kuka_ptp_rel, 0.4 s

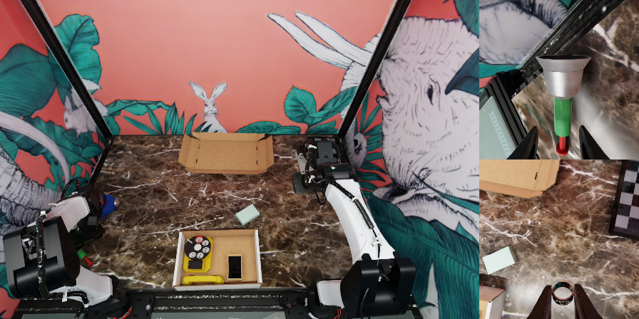R joints 4 77 71 -53 -3 -5, 330 -270 193, 49 8 -87, 17 -99 1, 20. L joints 22 87 47 -52 -34 -31, 173 471 51, -24 50 -83, 71 -49 -50, 44. Camera -126 -58 870, 64 -1 -77, -1 -100 0

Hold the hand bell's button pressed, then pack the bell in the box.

R: GRIP(16.5)
L: PTP_REL {A1 1.81, A2 0.86, A3 -1.73, A4 3.80, A5 0.15, A6 2.46}
L: GRIP(43.5)
